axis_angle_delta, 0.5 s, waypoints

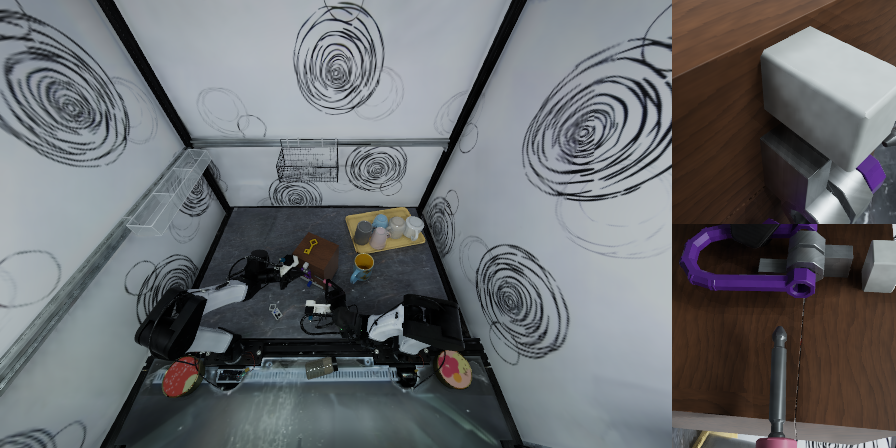R 206 -39 146, 93 36 -11, 10 5 99, 14. L 265 72 123, 27 -90 -34, -96 -29 -1, 7. Camera -121 -57 892, 64 -1 -77, -1 -100 1

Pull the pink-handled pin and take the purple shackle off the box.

right position: 0.0 0.0 0.2; rotation: 0.96 -0.21 -0.19 0.9; gripper: 1.2
left position: -0.2 -0.1 -0.1; rotation: 0.31 0.94 0.14 0.3; gripper: 0.3
